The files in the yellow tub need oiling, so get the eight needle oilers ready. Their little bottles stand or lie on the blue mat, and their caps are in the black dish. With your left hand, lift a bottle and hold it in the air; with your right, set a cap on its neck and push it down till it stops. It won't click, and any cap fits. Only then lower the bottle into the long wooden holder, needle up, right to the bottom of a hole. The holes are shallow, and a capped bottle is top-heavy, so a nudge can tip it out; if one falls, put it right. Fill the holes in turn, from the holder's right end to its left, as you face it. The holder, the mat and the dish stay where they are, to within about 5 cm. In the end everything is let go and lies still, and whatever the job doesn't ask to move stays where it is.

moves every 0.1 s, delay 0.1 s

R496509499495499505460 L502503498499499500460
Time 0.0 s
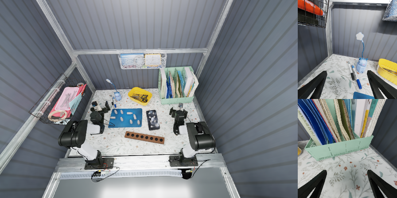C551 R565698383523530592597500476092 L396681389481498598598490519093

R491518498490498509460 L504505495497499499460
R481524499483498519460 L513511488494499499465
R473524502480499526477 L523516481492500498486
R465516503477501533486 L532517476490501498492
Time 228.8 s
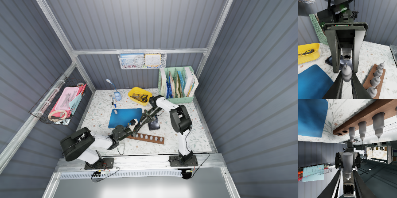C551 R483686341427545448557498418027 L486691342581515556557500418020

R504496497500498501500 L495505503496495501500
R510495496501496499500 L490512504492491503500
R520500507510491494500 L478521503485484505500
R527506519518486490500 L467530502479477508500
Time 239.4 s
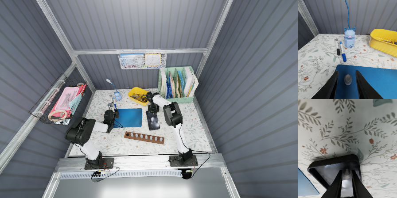C551 R510722383501600500600499493017 L418705388489535593599501511041

R500501501500500500495
R500500501500500500495
R500500501500500500495
R500497499500503500505
R499494497500506500500
R496491494500522500500
R493489491500538500500
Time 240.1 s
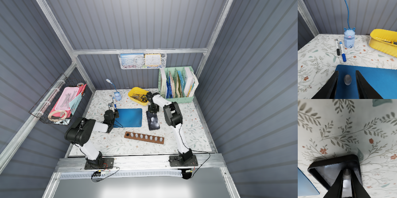C551 R509722383501600500600499490015 L418705388489535593599501511041

R489488487501552500500
R487488485501559501500
R487490483501561502500
R488491484501560502500
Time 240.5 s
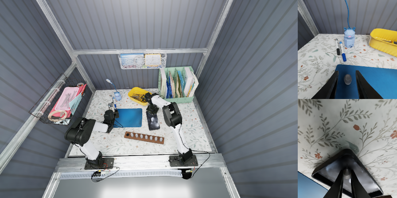C551 R507722381503600500586497449015 L418705388489536593599501511041

R490494487501549502500
R491496489501539502500
R493498491500524502500
R495499492500514502500
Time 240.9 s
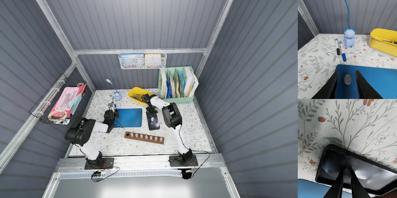C551 R506722379503600500555498417015 L418705388489536593599502511041

R496500493499506502500
R497500492499503502500
R497500493
R497500493
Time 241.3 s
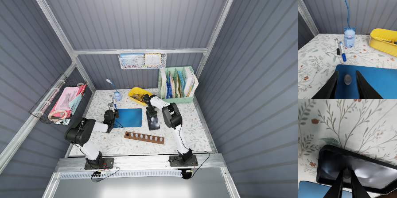C551 R505722378503600501549499413015 L418705388489536593599501511041

R497500493
R497500493
R497500493498501501514
R497500492498501501513
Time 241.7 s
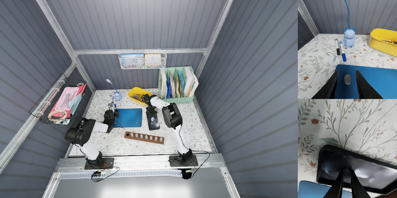C551 R505722378503600500549499413016 L418705388489536593599501511041

R496500493499501502509
R495500496
R495500496
R495500496
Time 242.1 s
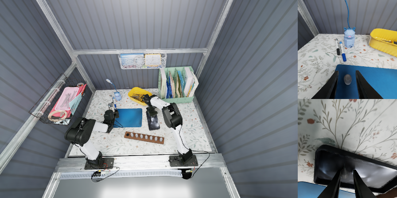C551 R506722377504600499549497413027 L418705388489536593599501511041

R496493493498498502500
R497486490497495501500
R496478490497481503500
R495469489497467505500
R494467493498456508500
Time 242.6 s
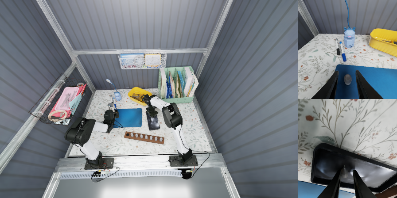C551 R506721376504600497556495417027 L418705388489536593599501511041

R494467495500450510500
R495469496501448511500
R495470496502447511500
R496471497503448511500
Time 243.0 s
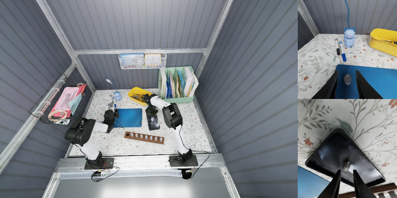C551 R505719374501600493587496451027 L418705388489536593599501511041

R497472498503448512500
R497473499503448512500
R497474499504448513500
R496474500505448513500
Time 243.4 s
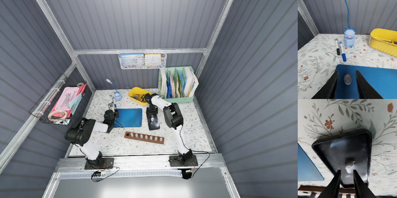C551 R505718373497600491600503499027 L418705388489536593599501511041

R495474502505448514500
R494474502506448515500
R494474503506448515500
R494475503507449516500
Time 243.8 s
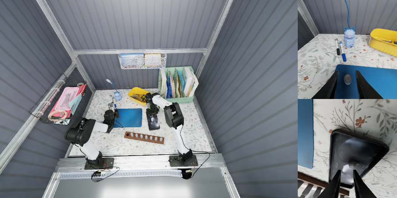C551 R506717373493599489588512546027 L418705388489536593599501511041

R493476503507449516500
R493477503508449516500
R493477503508449517500
R493479503508449517500
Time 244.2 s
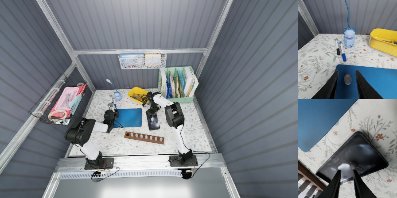C551 R506716374488599488555517582027 L418705388489536593599501511041

R493479502508449517500
R493481502509449517500
R493483500509449517500
R494484500508451516500
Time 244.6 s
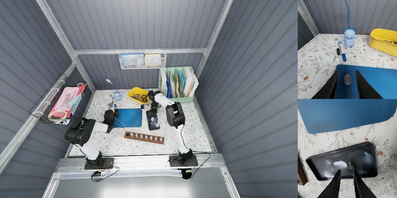C551 R506714375482598487508514599027 L418705388489535593599501511041

R494485501509453516500
R494486501508460515500
R495490500506467513500
R495493499503479510500
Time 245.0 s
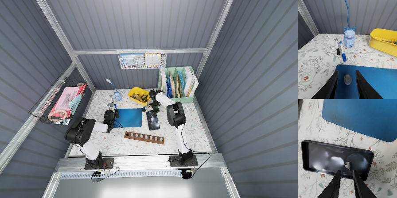C551 R506713377478597487465505594027 L418705388489535593599501511041

R495495498500489507500
R495495498499495506500
R494493498499498506500
R494491499499500506500
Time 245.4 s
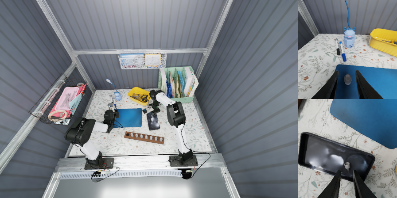C551 R507714377478596485453502588027 L418705388489535593599501511041

R494491499499500505500
R494491498499501505500
R494491498499501505500
R495491499499501505500
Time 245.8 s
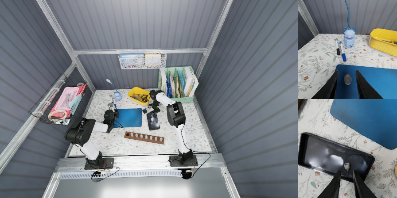C551 R506714377476596485452502588027 L418705388489535593599501511041

R497492499499500503500
R498493500
R499494499
R500497498
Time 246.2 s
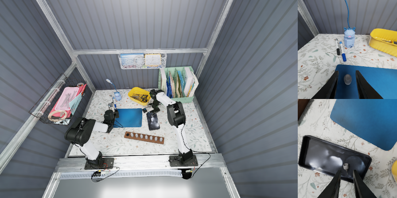C551 R505713377473595485453501588027 L418705388489535593599501511041

R501499498
R501499499
hold
hold
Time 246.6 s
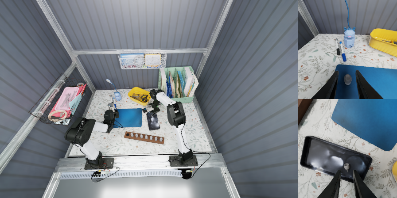C551 R505712376473595483453502588027 L418705388489535593599501511041

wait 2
R502499499501497500500 L500500500501500499500
R503500498501494500500 L501500501503500499500
R505501498501490500500 L502505501503500499500
R508501498500488500500 L502512501503500499500
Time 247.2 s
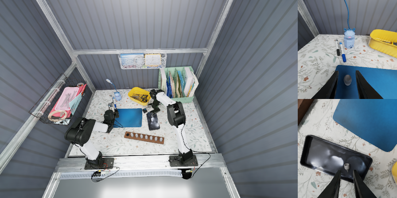C551 R505712376473595483450501586027 L418704389489534594599501511041

R508502501500488500500 L502523499
R508505504501489499500 L500528497
R506515504500492499500 L500526495498500500500
R505524502499495498500 L499524494
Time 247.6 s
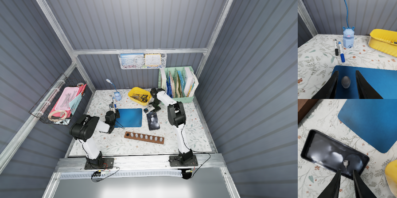C551 R506710377473595483441497580027 L419709390490532594599501511041

R504529501498498498500 L499520494
R504531501498499498500 L499520493497500500500
R505530498498500497500 L498519492496500500500
R505530497497500497500 L498518492496500500500
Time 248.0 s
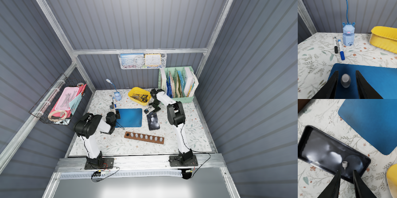C551 R506713378473595483438497578027 L419712390490532594599501511041

R505526497497500497500 L499517492496500500500
R505524498497500497500 L498517492496500500500
R505522496497500497500 L498515492496500500500
R506521495497501497500 L499515492496500500500
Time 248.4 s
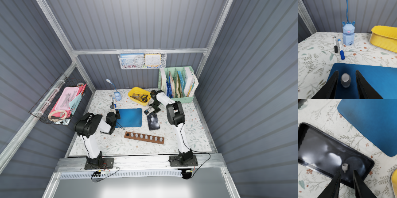C551 R506716378473595482438497578027 L419713390490532594599501511041

R506519495497501497500 L499515492496500500500
R506517496497501497500 L498515492496500500500
R505515498498501497500 L499513494496500500500
R505515497498501497500 L499507497
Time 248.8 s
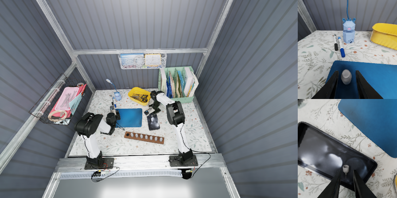C551 R507718377474595482438498578027 L419715388490534593599501511041

R505515497498501497500 L500502499
R505514497497501497500
R504510499
R502505500
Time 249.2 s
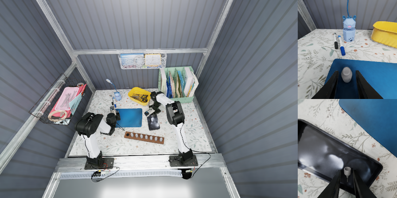C551 R507721377475595480438500578027 L419716388490535593599501511041

hold
hold
hold
R501500500500500500483 L500501500500500500474
R501500500500500500483 L500501500500500500474
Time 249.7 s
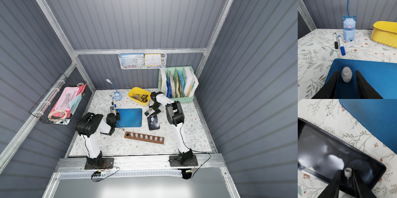C551 R508722377475595480438501579023 L419716388490535593599501511035

R501500500500500500490 L500501500500500500486
R500500500500500500495
R500500500500500500495
R501499500500500500495
R501493497498503499504 L500501500500500500506
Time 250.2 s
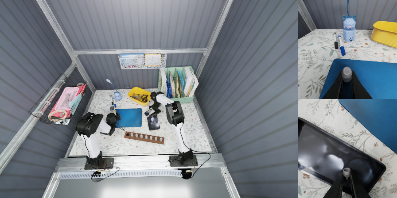C551 R508722377476595480438501579015 L419716388490535593599501511020

R501486493495506498500
R496475491492519497500
R490465490490530497500
R484462488488540497500
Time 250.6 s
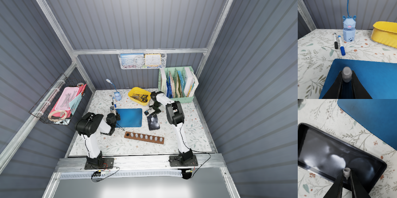C551 R508720376477595478446507584015 L419716388490535593599501511020

R479459486487545497500
R474454484487546498500
R471450483488547498500
R472449482488547499500 L499502499499500501500
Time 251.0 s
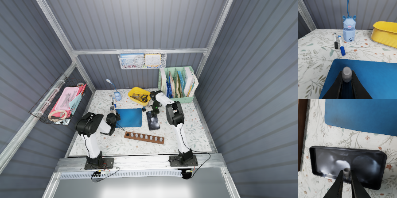C551 R506715372476594475486522597015 L419716388490535593599501511020

R474450481487547498500 L500504498498500501500
R476451479485547498500 L503502497496502501500
R478452477483546498500 L506500496494504501500
R479450476482546497500 L514488492494513500500
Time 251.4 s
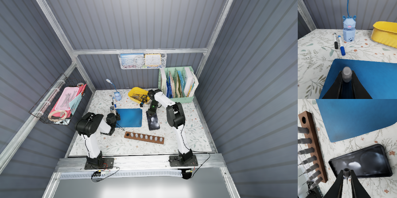C551 R500706367472593475531534589015 L419716388490535593599501511020

R479447475483545497500 L522476488494520500500
R479445475483545497500 L531465481498527499500
R480444475483544498500 L536458478502529499500
R480446476483544498500 L540464472503527499500
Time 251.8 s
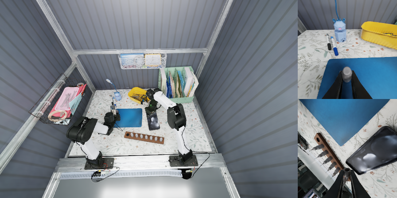C551 R496697361469591472569542559015 L425709384506539592600499494020

R480449476483544497500 L544470468503525500500
R479453476482544497500 L548475465503522501500
R478456476482543497500 L551477463504521501500
R478461478481543497500 L550478462504520501500
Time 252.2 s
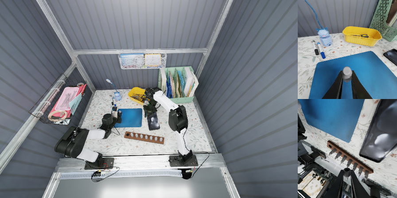C551 R492688355464589470589542517015 L437701374528536589596498471020

R478464478480543496500 L548479461504519500500
R478469477479542495500 L548480460505519499500
R478472476478541495500 L549480458505519499500
R479475476477540495500 L549481458505521498500
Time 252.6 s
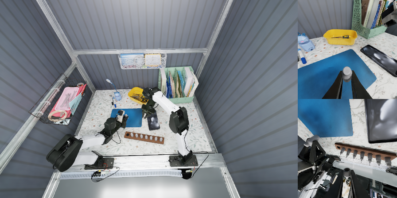C551 R487683350460586469590531471015 L454696361547534582587498451020

R479477477477540495500 L549479458506522497500
R479478479478538495500 L550480462507523497500
R479479479479536495500 L553482463507525497500
R481483481484529497500 L548485473507522497500
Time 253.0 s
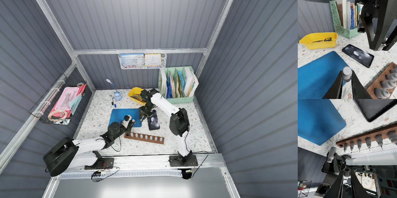C551 R483681344457583464574510434015 L471694348566531569573498431020

R484487483487523499500 L543485482506519496500
R490491487494513501500 L531479495507512495500
R494493491499505503500 L523473502507507495500
R495490494502501505500 L515471504508504494500
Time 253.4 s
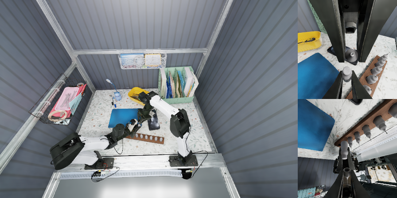C551 R480683340456581462558493419015 L481697341575534556560498420020

R495486495503500506500 L511475504507502495500
R495483496504499507500 L508480502506502496500
R495483495504499507500 L507481502505502496500
R495483495504499507500 L506480503506502496500
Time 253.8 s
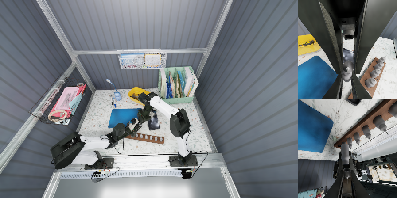C551 R480685340456581462557492418015 L483695341577532556559498420020

R495482495504499507500 L506480503506502496500
R495484496503499506500 L506481503505501496500
R496490497502499504500 L504484502504501497500
R498498499 L502489501503501498500
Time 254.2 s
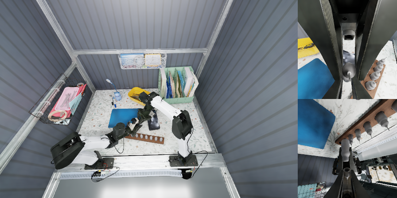C551 R480680339452580465557498418015 L484692342578529556559499419020

R499502500 L501494499
R500502500 L500497499
R500502500
R500502500
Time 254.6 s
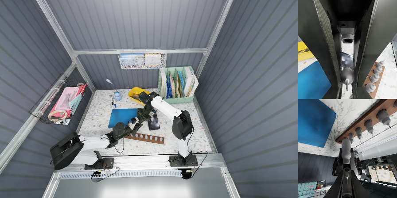C551 R479680339451580465558499418015 L484690342578526556558501419020

R500502500
R500502500
R500502500
R500502500
R501502500
R501502500
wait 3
R503504503501500497500
R506507505503500495500
R509509508505500492500
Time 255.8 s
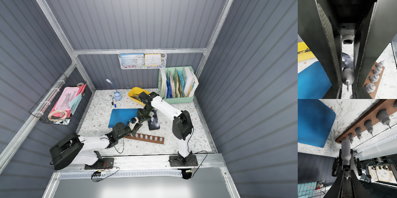C551 R479680339451580465558499418015 L484690342579526556558501419020

R511511510507500491500
R512511510507501490500
R511510510507500491500
R510509509506500492500
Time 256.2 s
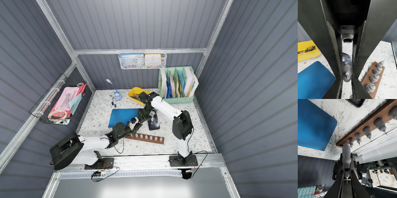C551 R481682340456584468557499418015 L484690342579526556558501418020

R511509510506501492500
R510508510502501496500
R509508509499501500500
R509508508494501507500
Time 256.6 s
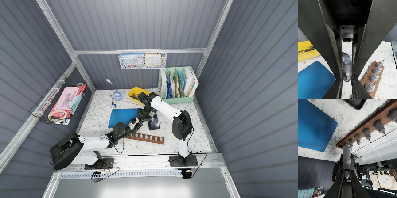C551 R481682340457585469558500419015 L484690342579527556558500418020

R508509508490501513500
R507508507487500517500
R505508506486500519500
R503509505486500519500
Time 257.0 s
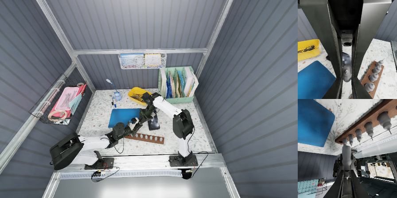C551 R481682340444573460558499418015 L485690342579527555557500418020

R502509504486500519500
R501509502489499517500
R500508502491499514500
R499505501494499511500
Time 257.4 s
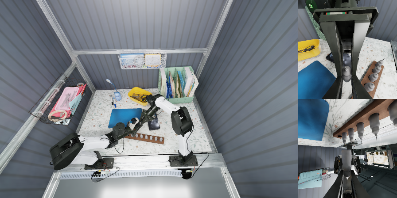C551 R482684340432555451557497418015 L484691342579527555557500418020

R499504501496499508500 L500497502
R500504501497500505500 L501497501
R501504501498500503500 L501497501
R501504501 L502497501
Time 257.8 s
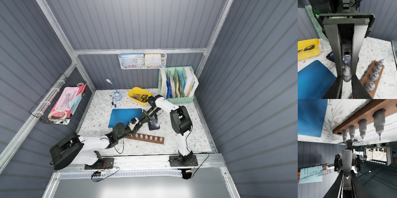C551 R481685340429548449558499419015 L484691342578528556558500418020

R501504501 L501497501
R501504501 L502497501
R501504501 L502497501
R501504501 L501497501
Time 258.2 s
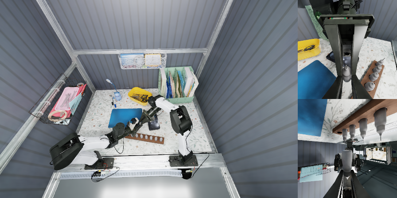C551 R481685340428546448558499419015 L484691342578527556558500418020

R501504501 L502497501
R501504501 L502497500
R501504501 L502497500
R501503501 L501497501
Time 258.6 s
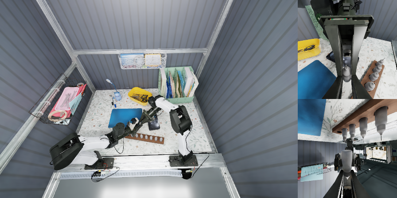C551 R481685340428545448558499419015 L484691342578528556558500418020

R501503501 L501497501
R501503501 L501497501
R501503501 L502497500
R501503501 L502497500
R501502501 L502496500
L501496501
L501496501
L501496501
L501496501
L501496501
L501496501
L501496501
L501497500
L501497500
R500501500500500499514 L501497500
R500501500500500499513 L501497501
R500500500500500500509 L501497500
R498498497 L500498501
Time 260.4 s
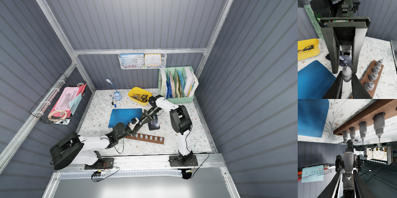C551 R482686341428547449557499418027 L485691341579528555557500418020

R497497497 L500498501
R497497497 L499498502
R502495497498499500500 L499498502
R507494496498498499500 L499498502
R521492506500500495500 L494505502496495502500
R534491515503503492500 L488513504492491504500
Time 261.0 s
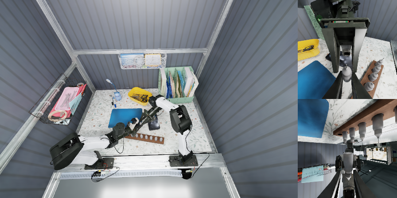C551 R483686341429548448558498419027 L485691341579527555557500418020

R546493524506508488500 L472522504484482507500
R553494529508513487500 L456537503476475511500
R546489525508512490500 L437553496470468515500
R537481518508511494500 L424563492468464518500
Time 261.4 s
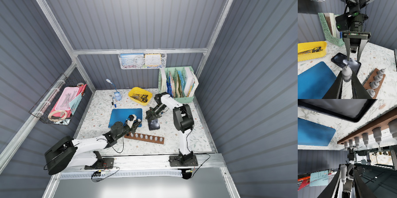C551 R496690350433560457551494414027 L480683345572524565568493427020

R521478507505507499500 L414564489471460517500
R510478501503505502500 L408567486474458516500
R503480497501503504500 L415572484477456514500
R501481496501503504500 L424574483481454512500
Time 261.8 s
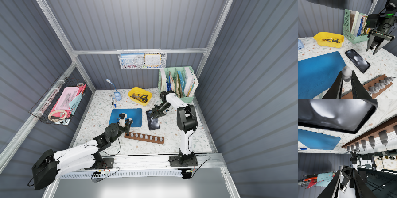C551 R504689355434566464545496411027 L463682346548531582588481456020

R500480495501502504500 L445571481487458511500
R499480495501502504500 L456565481494460511500
R499481497501502504500 L469558478501467511500
R499486497500502504500 L476549476508472511500
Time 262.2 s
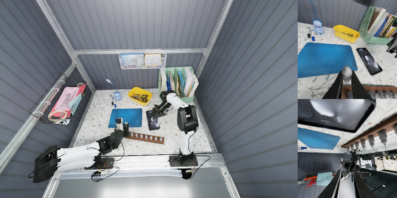C551 R504687354433566465544498410027 L457693342521537590596476487020

R499493498499502503500 L479542476510481511500
R499498500 L481536477510487512500
L476534484505492515500
L471535488500496519500
